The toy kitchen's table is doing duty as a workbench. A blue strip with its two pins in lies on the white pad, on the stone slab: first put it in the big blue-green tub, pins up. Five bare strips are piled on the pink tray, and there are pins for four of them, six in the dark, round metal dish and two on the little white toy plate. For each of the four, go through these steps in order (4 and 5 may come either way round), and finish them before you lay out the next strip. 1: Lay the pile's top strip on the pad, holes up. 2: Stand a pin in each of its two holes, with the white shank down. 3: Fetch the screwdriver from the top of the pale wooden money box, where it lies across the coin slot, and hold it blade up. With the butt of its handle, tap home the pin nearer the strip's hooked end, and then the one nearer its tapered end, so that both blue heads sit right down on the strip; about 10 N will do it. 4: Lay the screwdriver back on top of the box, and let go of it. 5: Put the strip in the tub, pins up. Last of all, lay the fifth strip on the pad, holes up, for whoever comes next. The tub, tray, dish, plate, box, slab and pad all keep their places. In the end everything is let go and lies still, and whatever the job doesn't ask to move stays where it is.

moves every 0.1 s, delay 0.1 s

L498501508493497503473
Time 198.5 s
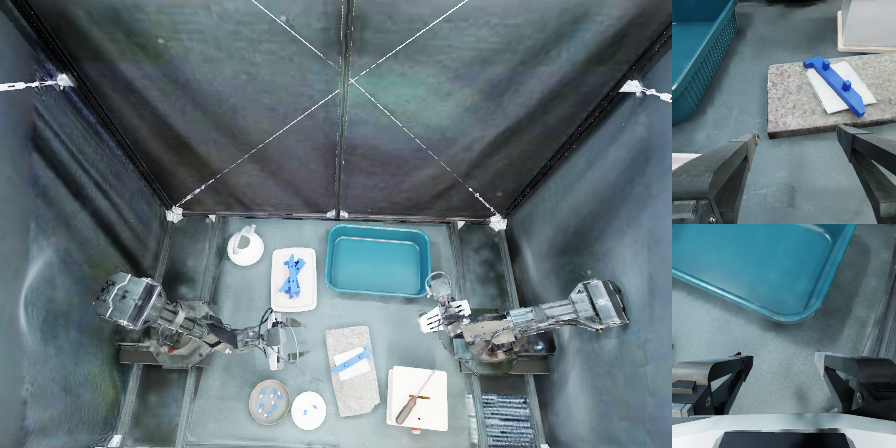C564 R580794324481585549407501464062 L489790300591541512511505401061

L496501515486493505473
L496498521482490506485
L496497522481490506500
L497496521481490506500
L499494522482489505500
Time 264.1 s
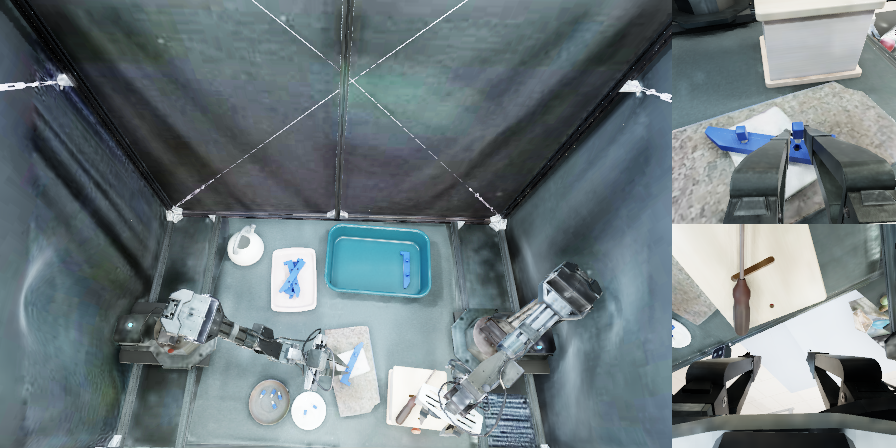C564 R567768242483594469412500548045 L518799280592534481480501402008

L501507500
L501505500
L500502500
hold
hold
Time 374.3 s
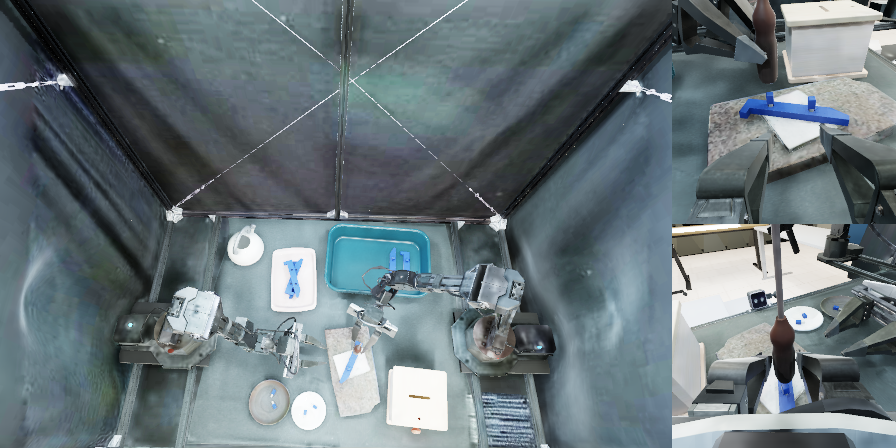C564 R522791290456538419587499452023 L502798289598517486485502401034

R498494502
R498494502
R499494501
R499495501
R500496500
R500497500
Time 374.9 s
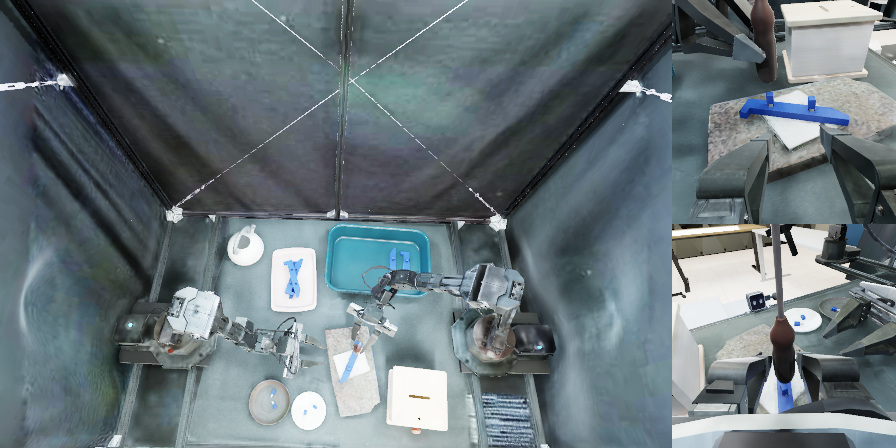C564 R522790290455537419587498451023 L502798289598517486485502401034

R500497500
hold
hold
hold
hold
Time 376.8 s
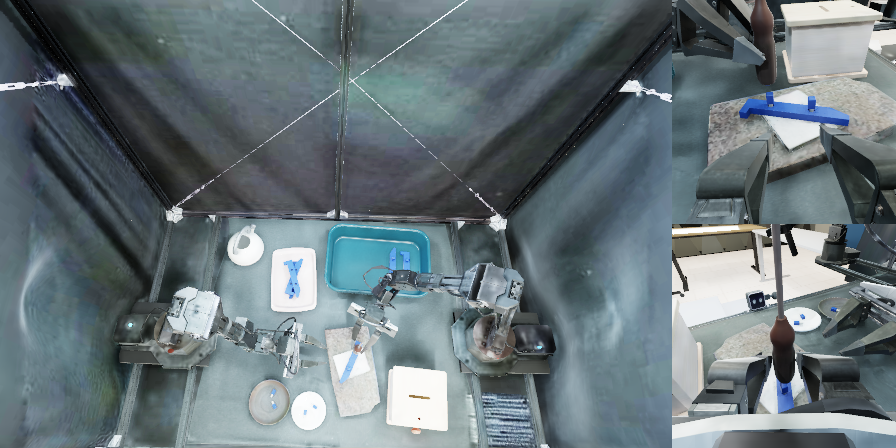C564 R522791291454537419587500451023 L502798289598517486485502401034

R500503500
hold
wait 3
R500502500
R500505500
R500507500
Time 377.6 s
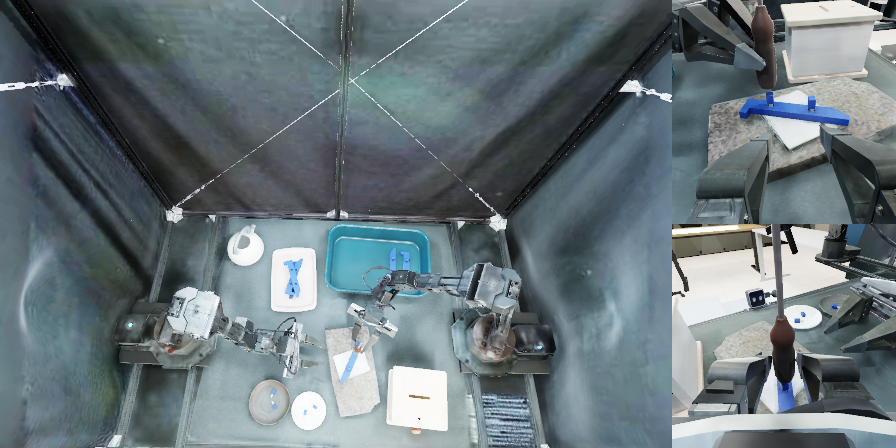C564 R522793291454537419587499451023 L502798289598517486485502401034

R500507500
R501506499
R502505499
R502505499
R503506500
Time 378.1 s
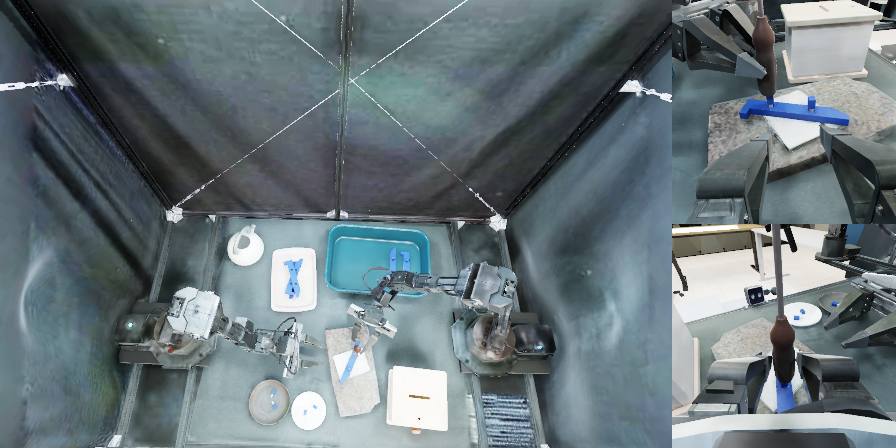C564 R522794291454537419587500450023 L502798289598517486485502401034

R505508500
R506509500
R506509499
R506510499
R506510499
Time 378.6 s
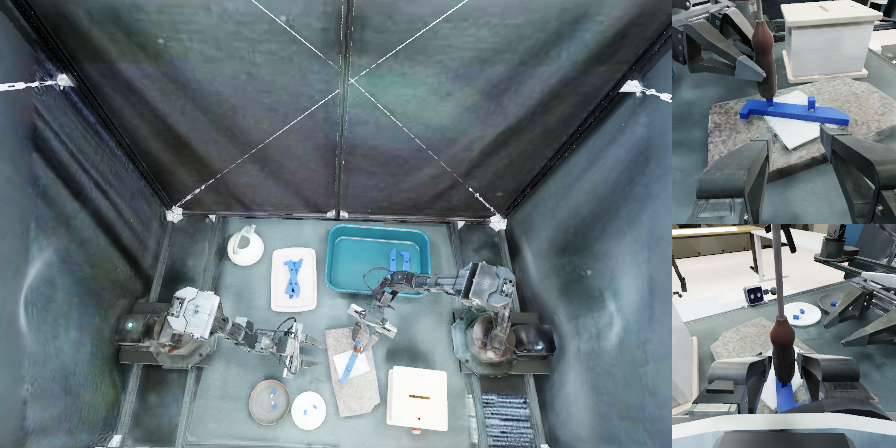C564 R522795291453536419587501450023 L502798289598517486485502401034

R506510500
R507512500
R508514500
R508515499501499497490
R508514499501499497490
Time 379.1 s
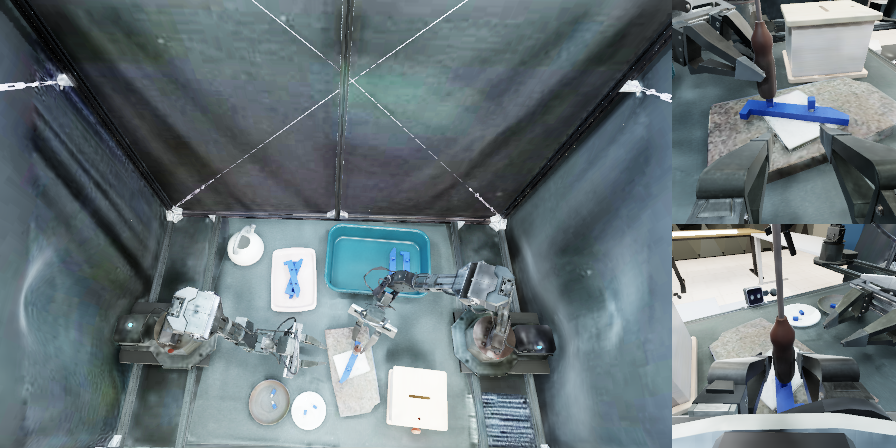C564 R522795291452534419587502450023 L502798289598517486485502401034

R508514500501499496490
R508514499501499496490
R508514499501499496490
R508514500502499496490
R508514499502499496490
R508514499502499496490
R507513499502499496490
R508514499502499496490
R509513499502499496490
R510513498502499496490
R509513498502499496490
R509513498502499495490
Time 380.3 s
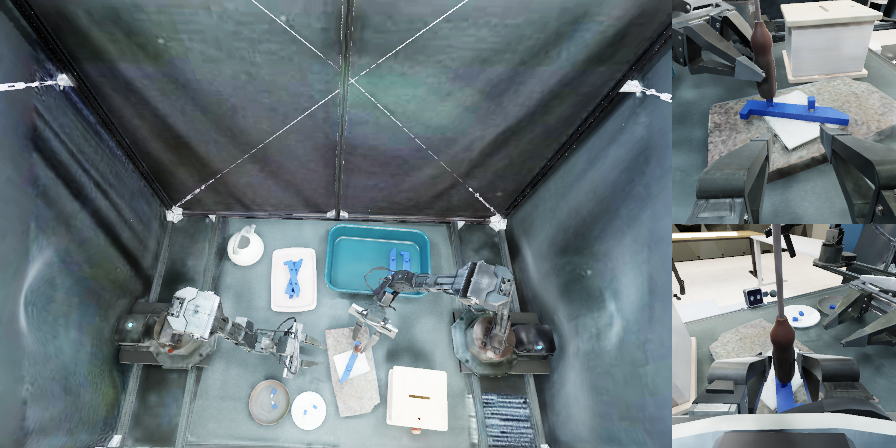C564 R523795291452533419586502450023 L502798289598517486485502401034

R510513498502499495490
R510513499502499496490
R509513499502498496490
R509513498502498496490
R509513498502498496490
R509513498502498496490
R509513498502498495490
R509513498502498495490
R509513499502498496490
R504498498502498496490
R498482498502498496490
R495484494502498497490
R492486489
R492491485
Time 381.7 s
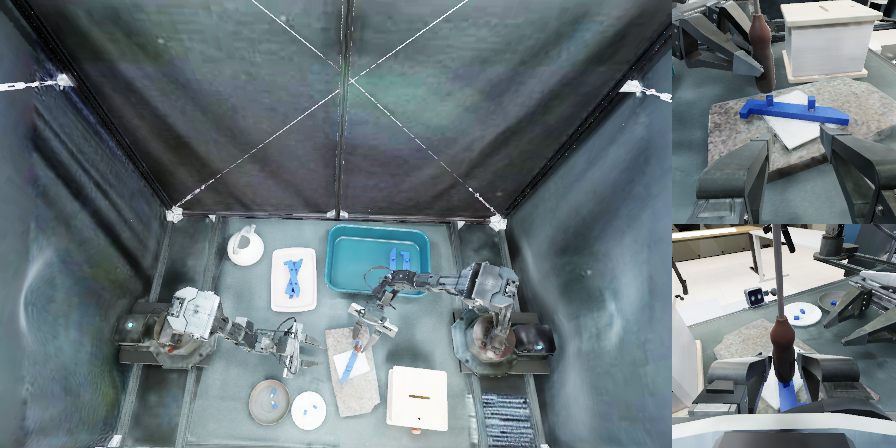C564 R523794290454537419586497450023 L502798289598517486485502401034

R492491486
R492491488
R492491489
R493491491
R493491491
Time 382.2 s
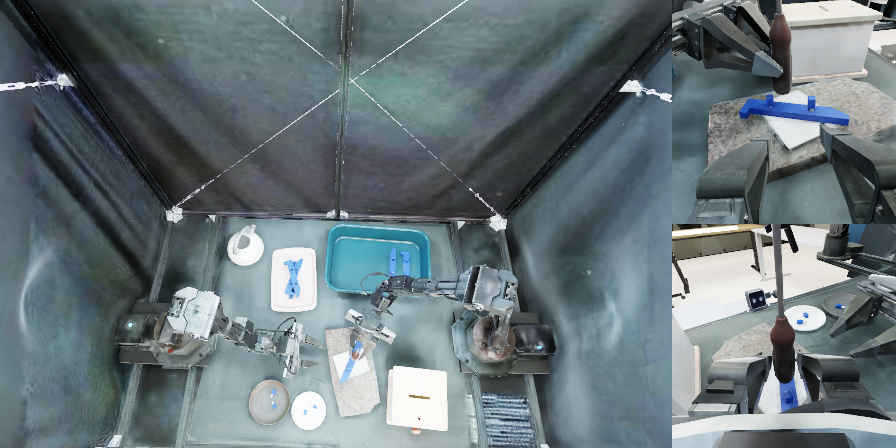C564 R521794286455537419587497450023 L502798289598517486485502401034

R494492491
R494492491
R494492491
R494492492
R494492492
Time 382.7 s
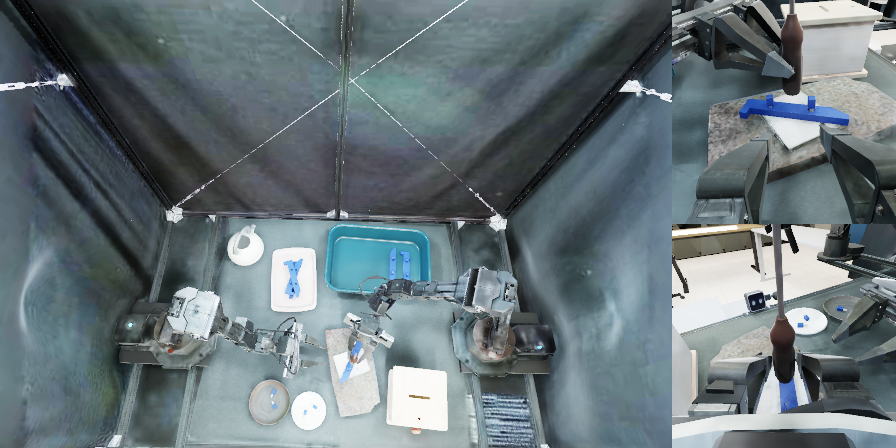C564 R520794283455537419587498450023 L502798289598517486485502401034

R494492492
R495493492
R495493492
R495493492
R494493493
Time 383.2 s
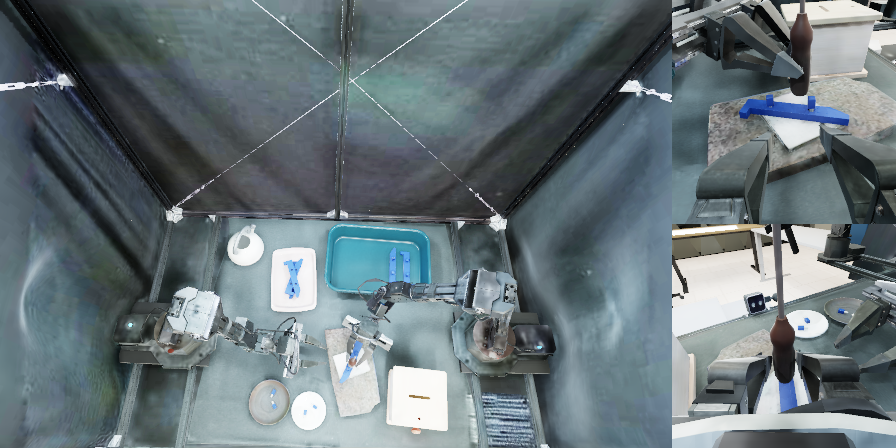C564 R519794281455537419587498450023 L502798289598517486485502401034

R494493492
R495494492
R496494492
R496494494
R496494496
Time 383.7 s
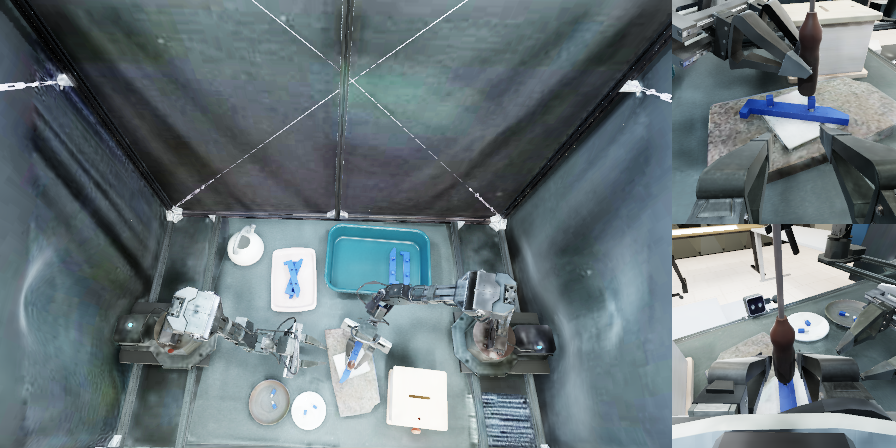C564 R518794280454537419587498450023 L502798289598517486485502401034

R497494497
R497495497
R498495497
R498496498
R499496499
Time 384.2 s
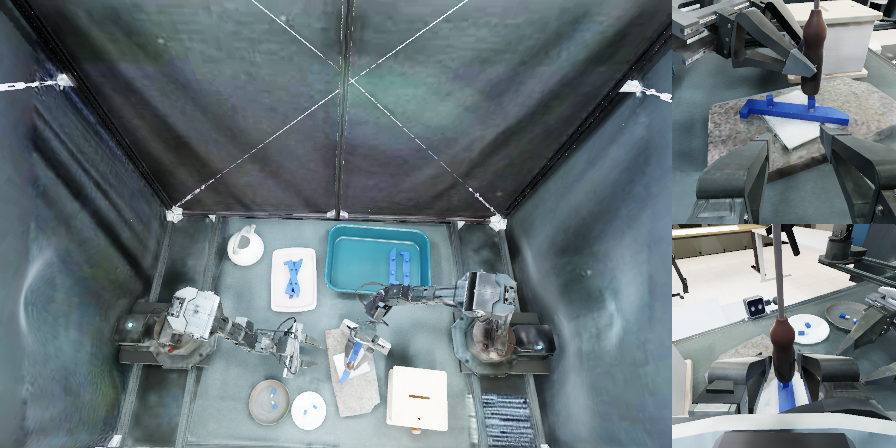C564 R517793279455537419587499451023 L502798289598517486485502401034

R500497500
R500498500
hold
hold
hold
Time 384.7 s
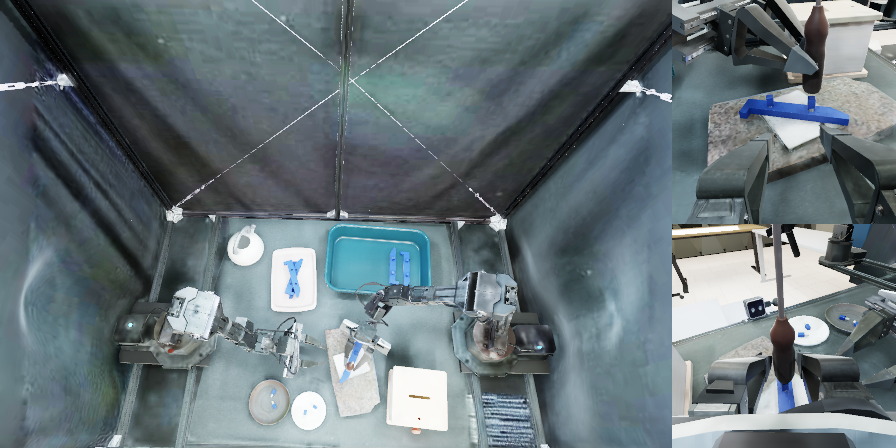C564 R517792279454537419587499451023 L502798289598517486485502401034

hold
R501503501500501499490
R503506502
R504507502
R504508501
R504511501
R504511501
R504513502499501497490
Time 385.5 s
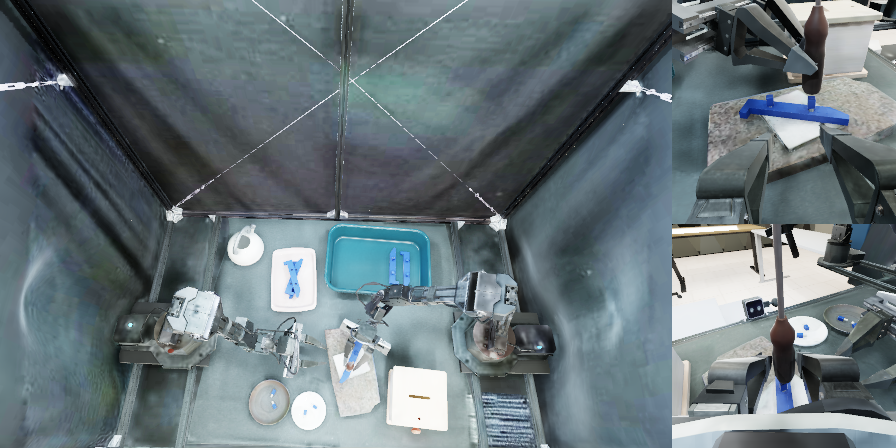C564 R517792279454537419587501451023 L502798289598517486485502401034

R505515502499501497490
R506515502499501497490
R506515503499501497490
R506515503499501497490
R507514503499500497490
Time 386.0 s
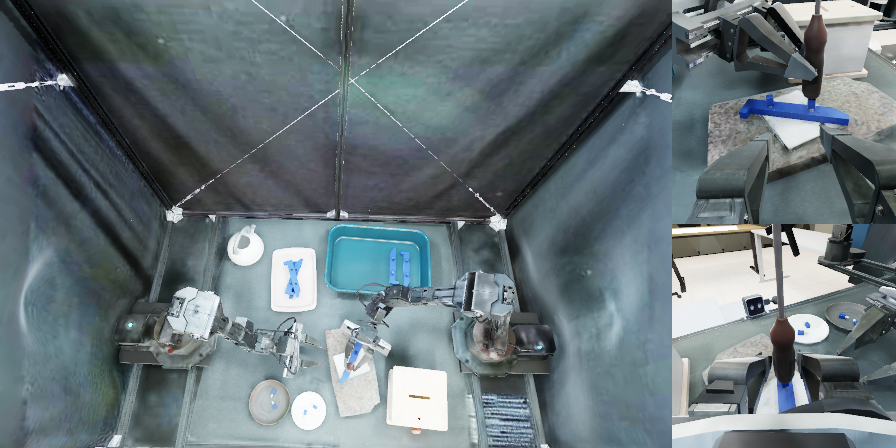C564 R517794279454536419587501450023 L502798289598517486485502401034

R507514503499500497490
R507515503500501497490
R508517503500501496490
R509518503500500496490
R509519504500500496490
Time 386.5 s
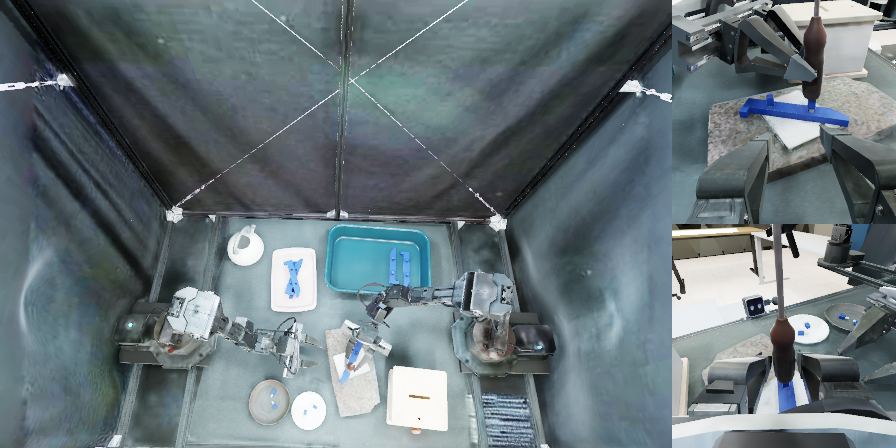C564 R518795279453535419587501450023 L502798289598517486485502401034

R509519504500501496490
R509518504500501495490
R509517503500500495490
R509517504500500495490
R509517504500500495490
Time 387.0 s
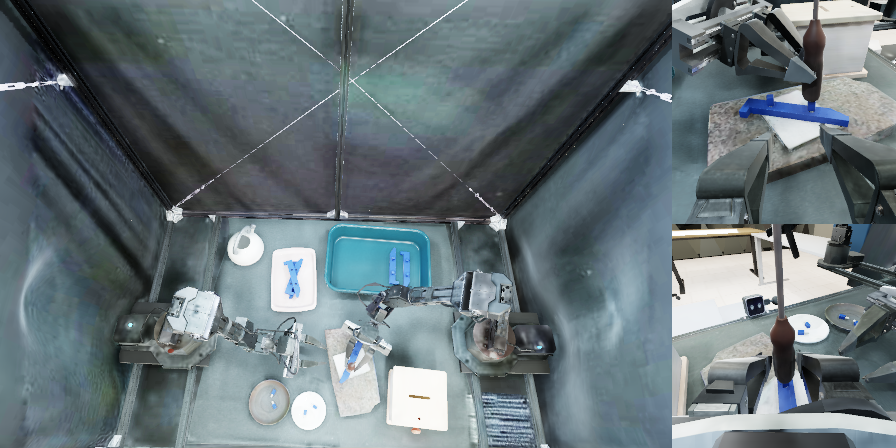C564 R518795279453534419587502450023 L502798289598517486485502401034

R508517503500500495490
R508518503501500495490
R509517503501500495490
R509517503501500495490
R509519503501500495490
R509520504501500495490
R509522504501501495490
R509522504500501495490
R510521504500500495490
R510521504501500494490
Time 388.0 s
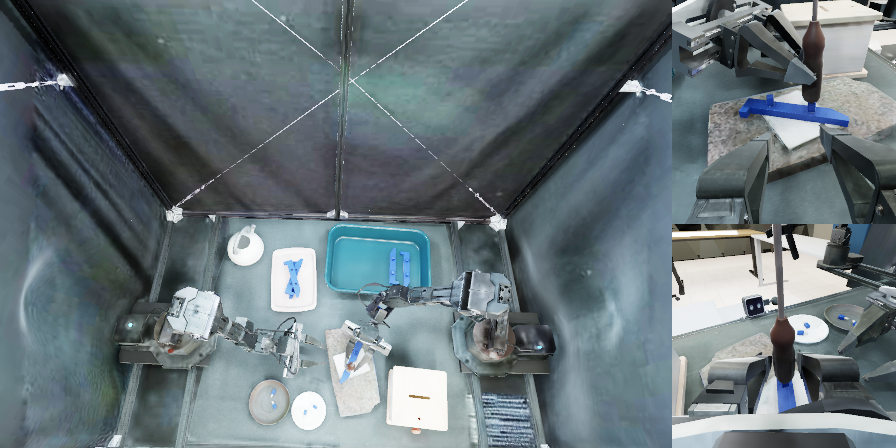C564 R518795279452533419587502450023 L502798289598517486485502401034

R510521504501500494490
R511521503501500494490
R510521504501500494490
R510521504501500494490
R510521504501500494490
R510521504501500494490
R510521504501500494490
R504504501501500494490
R497486499501500494490
R497473499502500495490
R497461499
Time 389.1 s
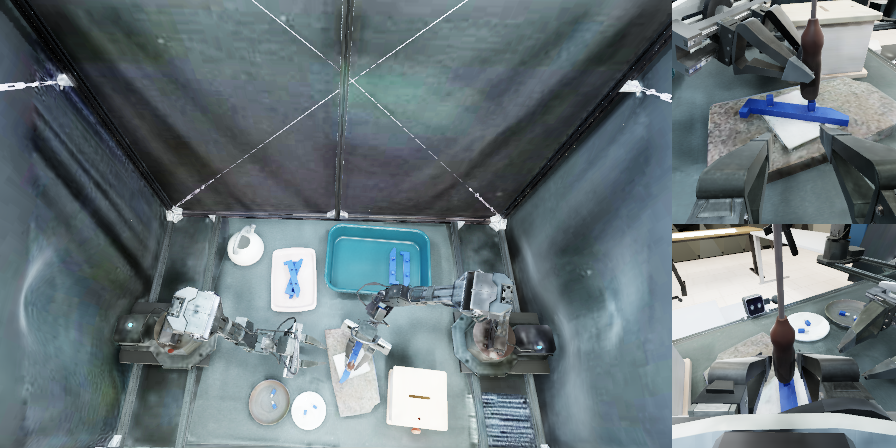C564 R517792279454537419586497449023 L502798289598517486485502401034

R499474499
R500489499
hold
hold
hold
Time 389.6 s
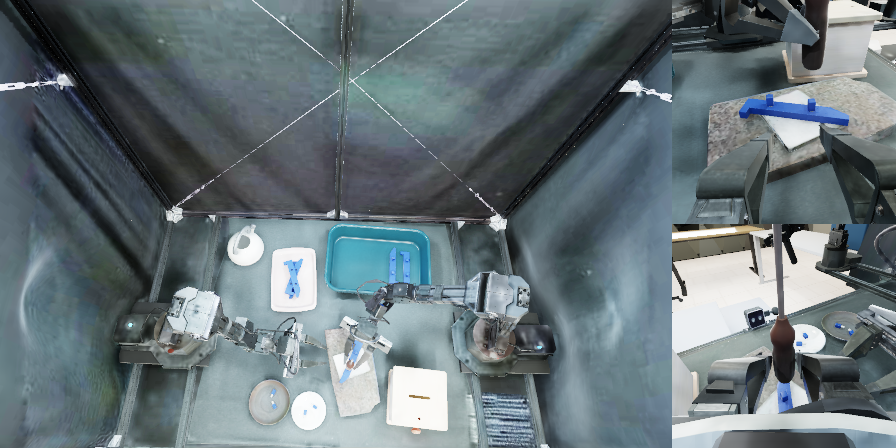C564 R517785279454538420586498450023 L502798289598517486485502401034

R503499498498502492490
R506497495496504485490
R508496494495505481490
R508496494495506480490
R508497495496506480490
R507497495497507480490
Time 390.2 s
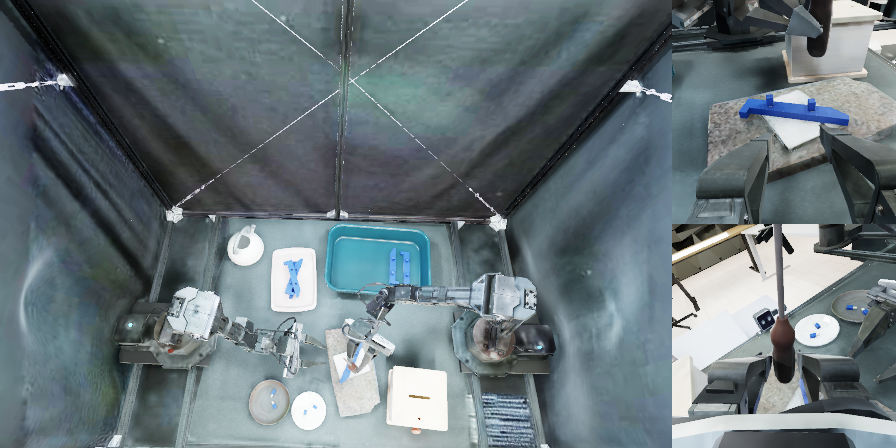C564 R521784277459544420576469443023 L502798289598517486485502401034

R507497495497507480490
R507497494498508481490
R507497495498508481490
R507497495498509481490
R507497495498509482490
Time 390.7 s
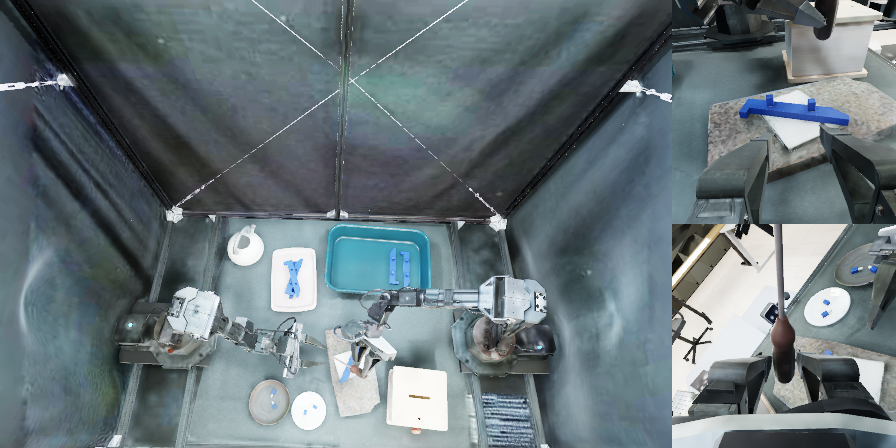C564 R525782274464553423553443437023 L502798289598517486485502401034

R507497495499510482490
R507498495499510482490
R506498495500510482490
R506498495500511482490
R506498496500512483490
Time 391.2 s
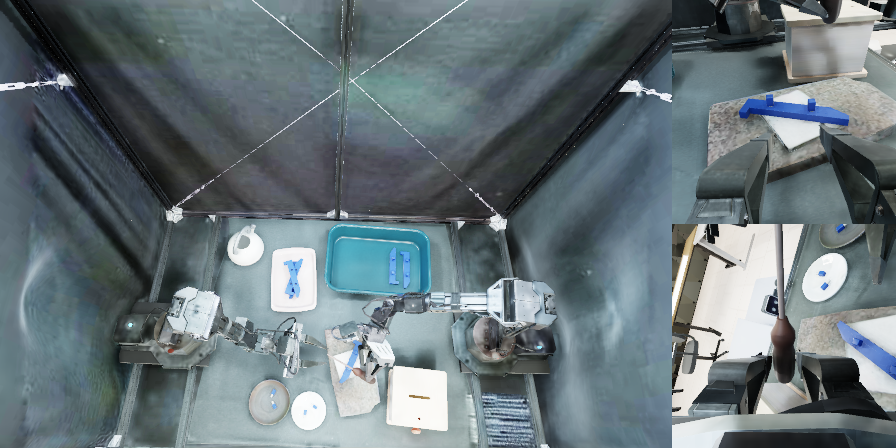C564 R529781271469561427520429432023 L502798289598517486485502401034

R506498496500512484490
R507499495500512484490
R508500495501513483490
R508501494501513483490
R508501495501513484490
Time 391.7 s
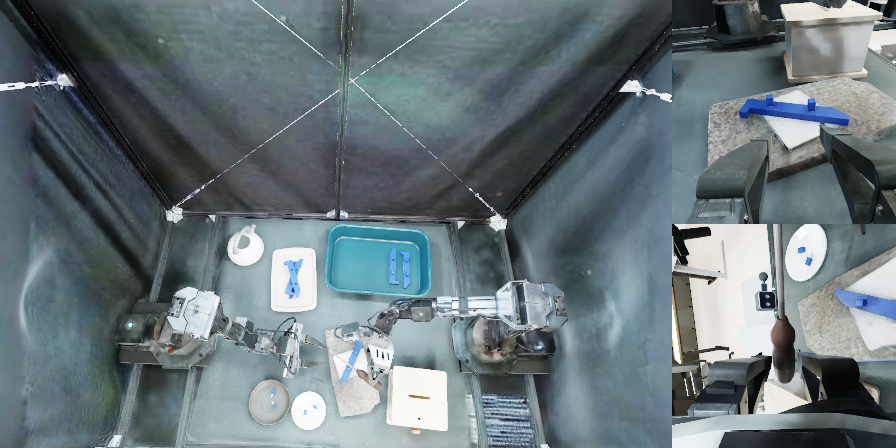C564 R533780268473569433484428433023 L502798289598517486485502401034

R508501495501514485490
R508502495501514485490
R509504495501514484490
R510505495502515484490
R510505496502516485490
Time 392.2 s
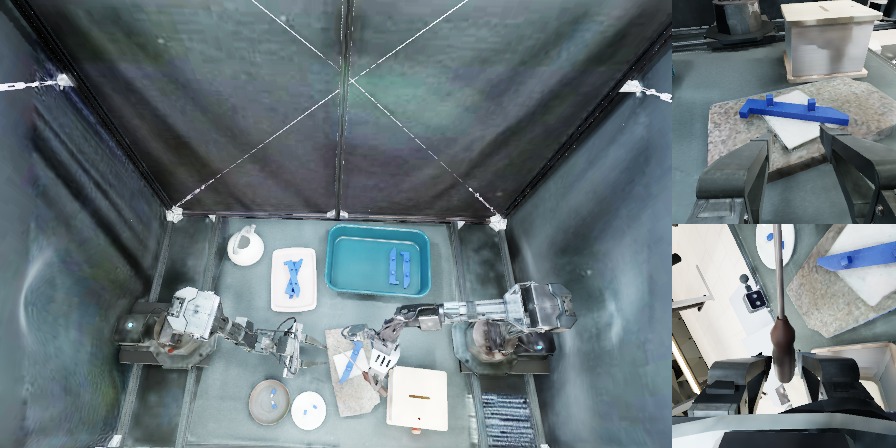C564 R536779266476575439451436441023 L502798289598517486485502401034

R510505495502516486490
R511507496502516485490
R510507496502516486490
R510507496502516486490
R510508495502517487490
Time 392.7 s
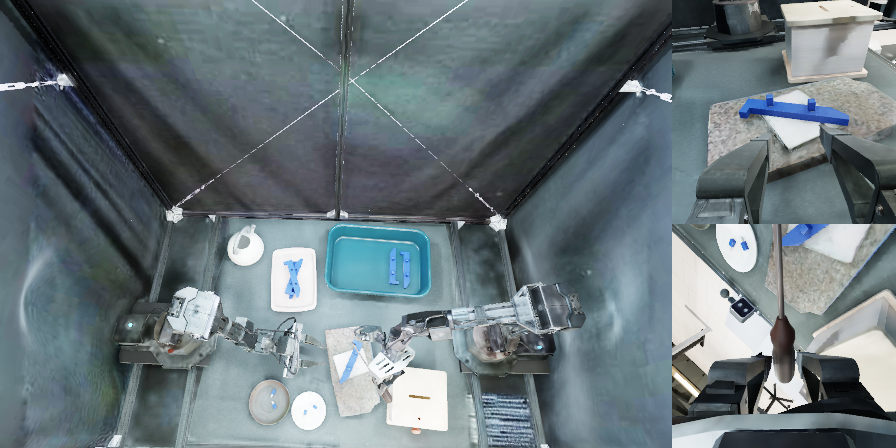C564 R540778263478581446424451458023 L502798289598517486485502401034

R510508496503517487490
R509508496503518488490
R510508496503518488490
R511508496502518489490
R511508496502518489490
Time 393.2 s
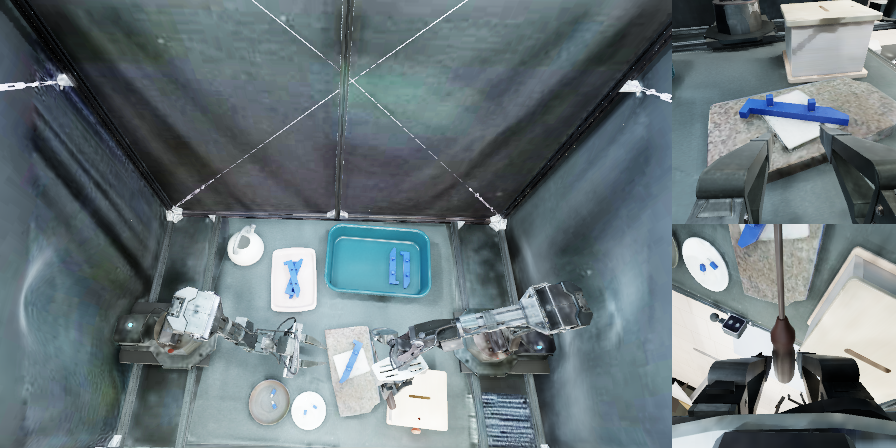C564 R544778260479586454407469483023 L502798289598517486485502401034

R511509495502519489490
R511509495503519490490
R511509495502519491490
R511510495502519491490
R511510496502520491490
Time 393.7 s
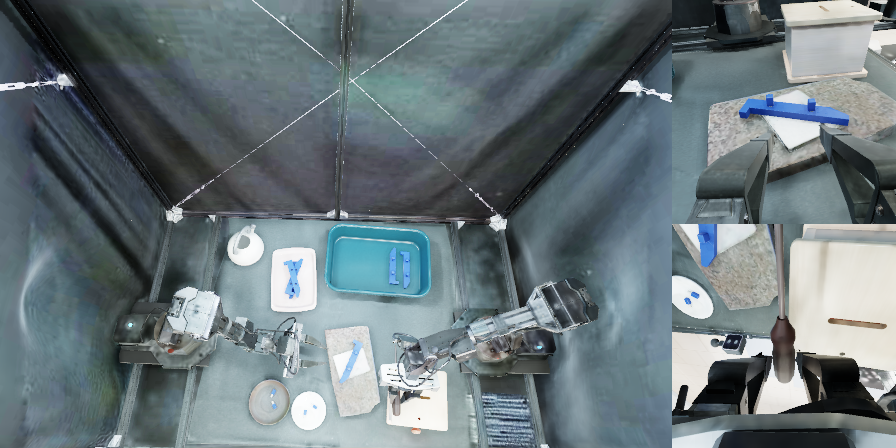C564 R549779256479590461402484515023 L502798289598517486485502401034

R511511496502520491490
R510511496502520492490
R510511496502520492490
R509511496501519493490
R508512497501519494490
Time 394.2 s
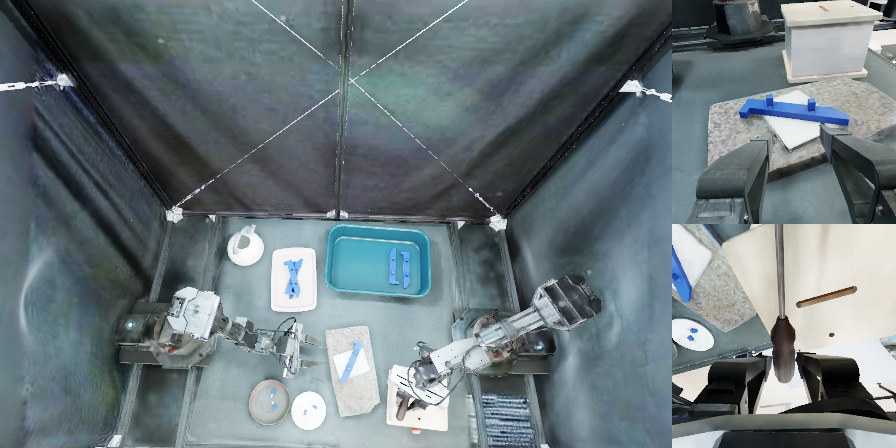C564 R553779253478592467412496547023 L502798289598517486485502401034

R507513498501518495490
R508514498502517495490
R506519499502510496490
R504522500502503498490
R503523501
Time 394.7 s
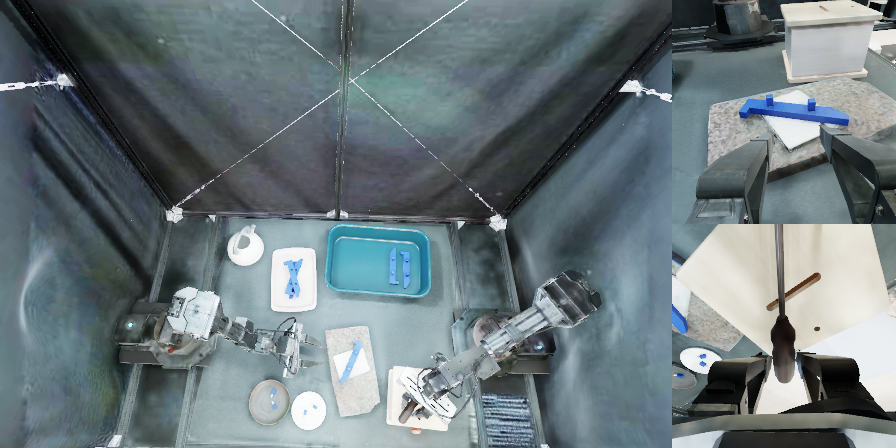C564 R555782251476593471424501565023 L502798289598517486485502401034

R502519502503500498490
R502516502503499498490
R502513502503499498490
R501512503502499498490
R502513503502499498524
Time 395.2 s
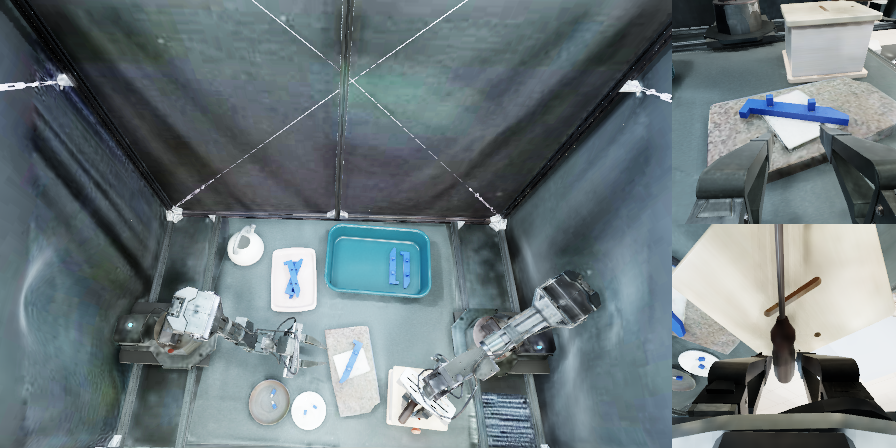C564 R556784251476593471424500565023 L502798289598517486485502401034

R501513503503500498524
R500509503502500499520
R501506502
R501503501
hold
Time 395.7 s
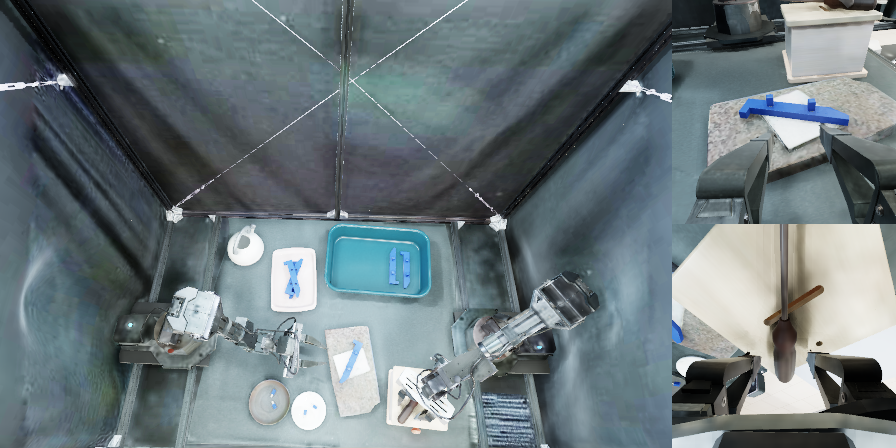C564 R556787252477593473424500565046 L502798289598517486485502401034

hold
R500481500
R500460500
R487446509
R474441518
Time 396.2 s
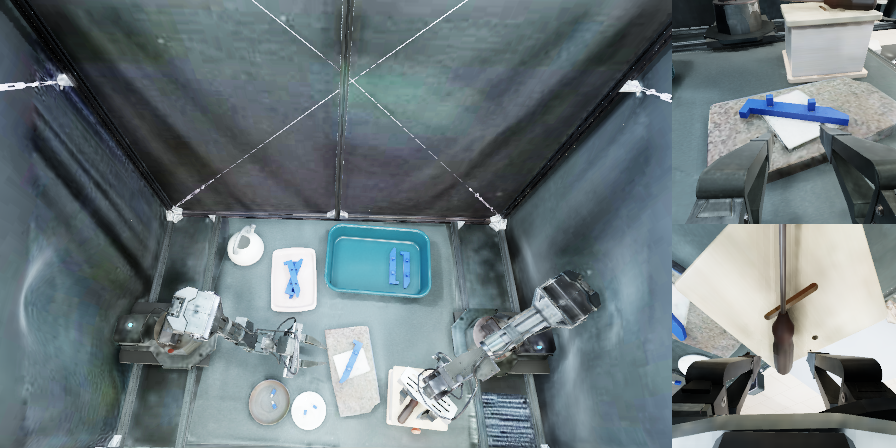C564 R556779252479594473423501564046 L502798289598517486485502401034

R477460517
R488478509
R496489500
R496491499
R496492500
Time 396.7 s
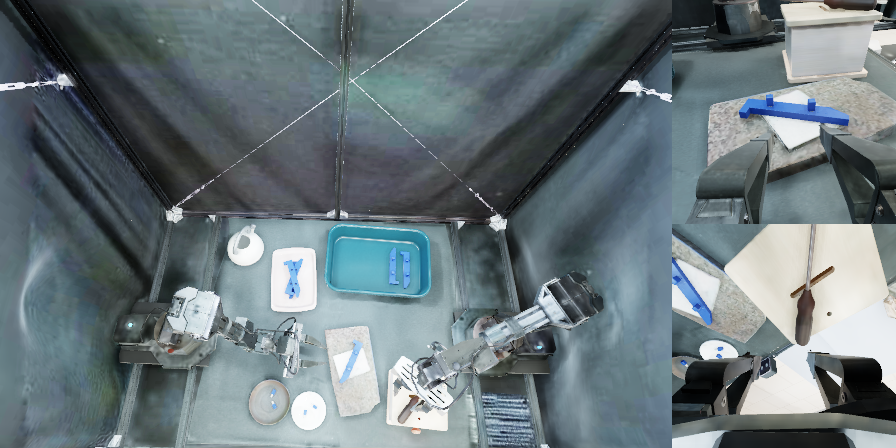C564 R551771257479594474424501565046 L502798289598517486485502401034

R496492500
R497494500
R498495500
R499497500
hold
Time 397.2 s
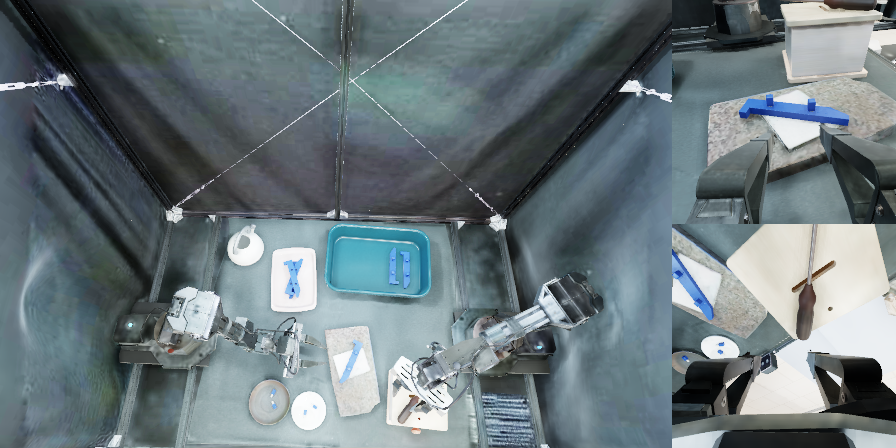C564 R550769256477594473424500565046 L502798289598517486485502401034

hold
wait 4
R496503502502499499500
R484510508505497498500
R468523517510494496500
R456537528514492494500
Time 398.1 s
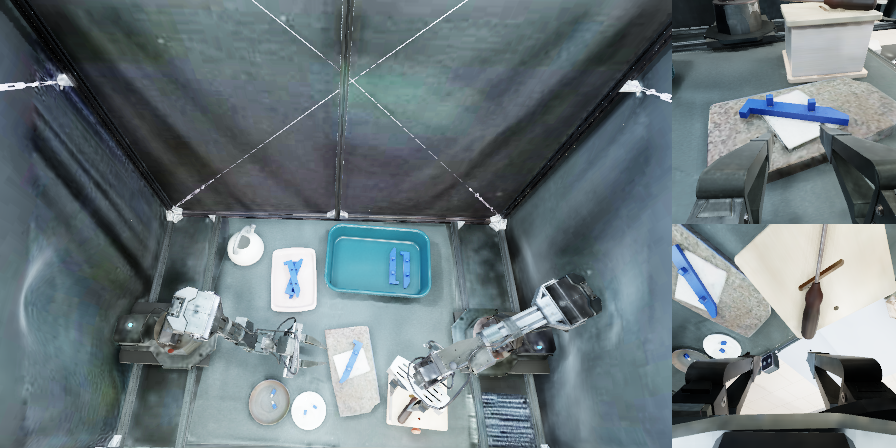C564 R545771259479595477421498562046 L502798289598517486485502401034

R449547537516490492500
R448555544517489490500
R453558549515489488500
R462556549512489488500
R473548543509491489500
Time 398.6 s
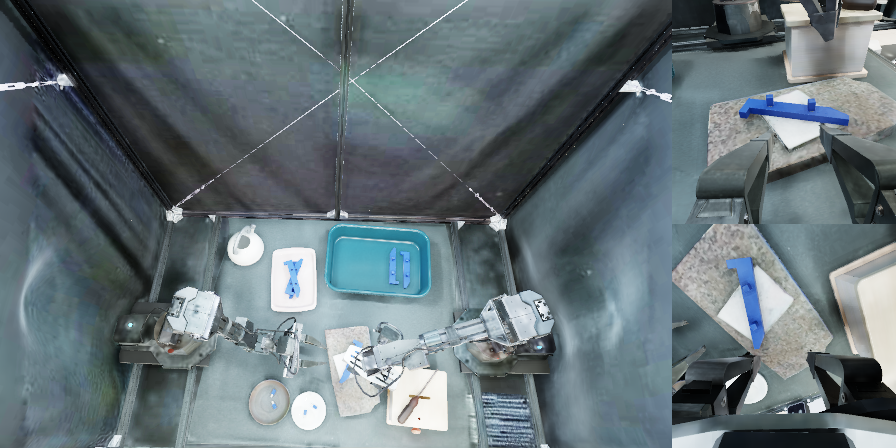C564 R524794277495600496411498546046 L502798289598517486485502401034

R484533529506494493500
R493516514503497496500
R499506503502498499500
R501501501
hold
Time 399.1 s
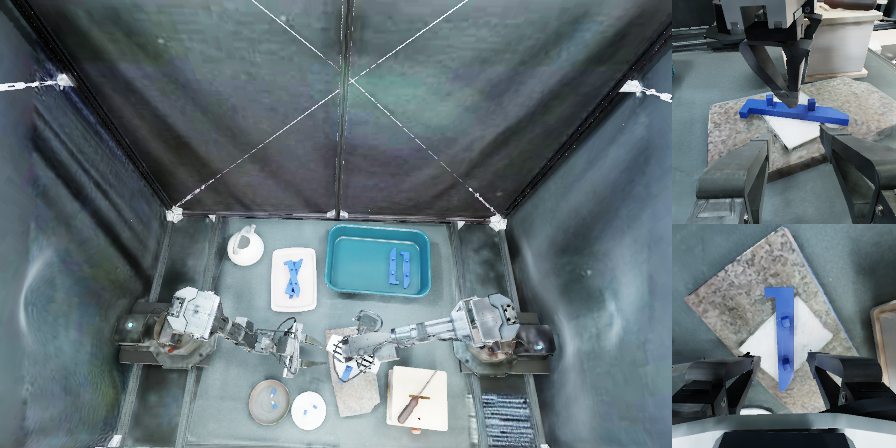C564 R520802285502600501409501542046 L502798289598517486485502401034

hold
hold
hold
hold
R502501499
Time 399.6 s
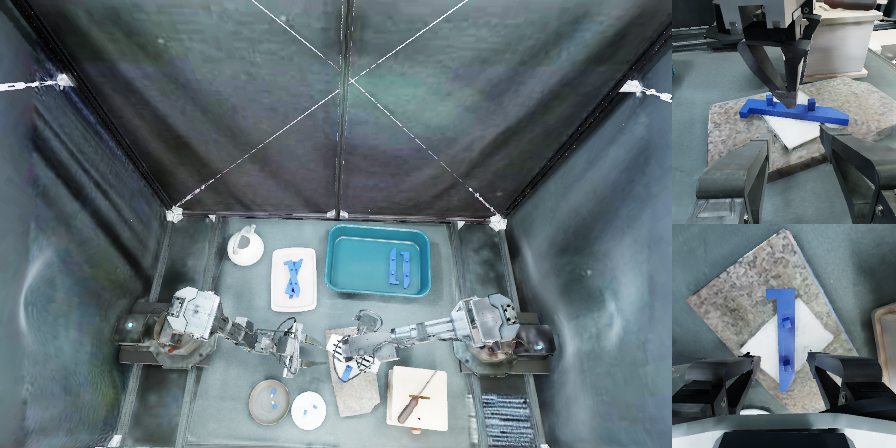C564 R520802285501600501409501542046 L502798289598517486485502401034

R501500498
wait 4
R501503500500500499495
R501505500500500500495
R501508500
R501509500
